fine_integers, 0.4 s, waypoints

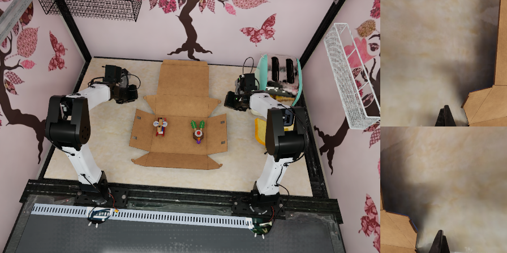R 444 -195 65, 48 31 -82, -3 -93 -37, 0. L 448 240 72, 51 -31 -80, 4 -92 38, 0. Camera -184 -35 915, 50 1 -87, 6 -100 2
44407,-19492,6476,-26905,1702,-6846,0,44774,23960,7182,26712,1982,7214,0

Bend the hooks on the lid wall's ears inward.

45012,-18675,5946,-26427,1484,-7137,0,44954,23202,6154,26424,1591,7054,0
